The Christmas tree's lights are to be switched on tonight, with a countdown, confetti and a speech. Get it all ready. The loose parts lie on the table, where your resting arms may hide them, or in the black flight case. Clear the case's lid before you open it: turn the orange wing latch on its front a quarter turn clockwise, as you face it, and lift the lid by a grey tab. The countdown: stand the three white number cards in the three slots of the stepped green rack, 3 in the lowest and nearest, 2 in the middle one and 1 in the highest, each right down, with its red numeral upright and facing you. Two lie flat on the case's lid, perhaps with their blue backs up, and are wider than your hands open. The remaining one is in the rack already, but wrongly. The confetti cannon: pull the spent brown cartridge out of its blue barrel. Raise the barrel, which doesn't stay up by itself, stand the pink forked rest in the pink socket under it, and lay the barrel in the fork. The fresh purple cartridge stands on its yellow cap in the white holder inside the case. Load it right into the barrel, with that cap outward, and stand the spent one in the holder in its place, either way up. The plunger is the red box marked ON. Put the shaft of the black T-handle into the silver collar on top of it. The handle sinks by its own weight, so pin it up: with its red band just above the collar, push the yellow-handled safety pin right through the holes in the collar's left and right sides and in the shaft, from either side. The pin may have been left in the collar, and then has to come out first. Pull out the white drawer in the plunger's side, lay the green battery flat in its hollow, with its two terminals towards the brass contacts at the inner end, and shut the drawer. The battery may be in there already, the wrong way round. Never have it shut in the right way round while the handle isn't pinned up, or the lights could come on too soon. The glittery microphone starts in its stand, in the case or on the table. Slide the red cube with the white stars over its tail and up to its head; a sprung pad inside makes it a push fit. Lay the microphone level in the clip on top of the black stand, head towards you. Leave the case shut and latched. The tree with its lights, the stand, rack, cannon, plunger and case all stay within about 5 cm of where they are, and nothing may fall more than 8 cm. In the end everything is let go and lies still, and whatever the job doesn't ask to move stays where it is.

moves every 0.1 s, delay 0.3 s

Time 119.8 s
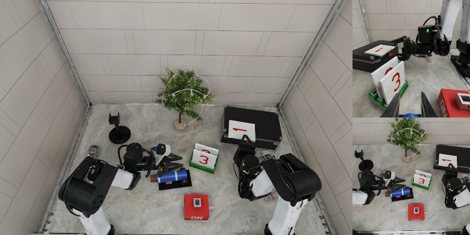C550 R581705385519508598502400508073 L510694353599505509509500400030

R500503499
R500503499
R500503499
R501505508499501500500
R502506516498502500500
R502506525498503500500
R504508531498503499500
R504511526498502499500
R505512521497501499500
R504511516
R502508516498500500500
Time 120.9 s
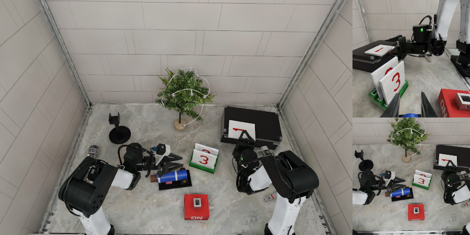C550 R582704393521507597503400507073 L510694353599505509509500400030

R500508512
R498509508
R498509505
R498508505
